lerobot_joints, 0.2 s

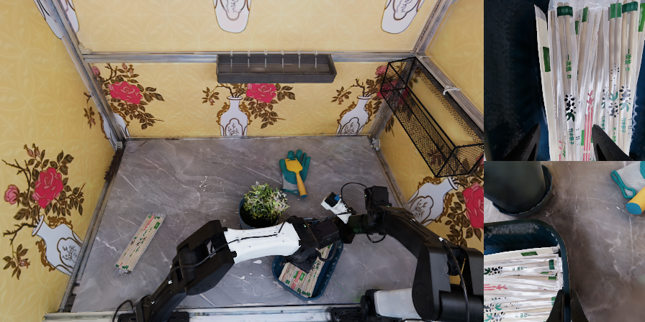R joints -7 79 38 -33 -40 -51, 264 -232 66, 31 61 -73, 78 -60 -17, 6. L joints -71 124 98 -54 -8 -34, 171 -120 46, 18 -12 -98, -58 -81 -1, 55. Camera -137 62 882, 65 -2 -76, -3 -100 0
{"right_j1.pos": -7.1, "right_j2.pos": 79.0, "right_j3.pos": 37.9, "right_j4.pos": -32.6, "right_j5.pos": -40.3, "right_j6.pos": -50.8, "right_grip.pos": 6, "left_j1.pos": -71.0, "left_j2.pos": 123.6, "left_j3.pos": 97.9, "left_j4.pos": -53.6, "left_j5.pos": -7.5, "left_j6.pos": -34.1, "left_grip.pos": 60}

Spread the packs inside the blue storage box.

{"right_j1.pos": -7.0, "right_j2.pos": 79.2, "right_j3.pos": 38.3, "right_j4.pos": -34.1, "right_j5.pos": -39.3, "right_j6.pos": -50.8, "right_grip.pos": 0, "left_j1.pos": -71.2, "left_j2.pos": 124.1, "left_j3.pos": 94.5, "left_j4.pos": -49.8, "left_j5.pos": -7.7, "left_j6.pos": -34.6, "left_grip.pos": 60}
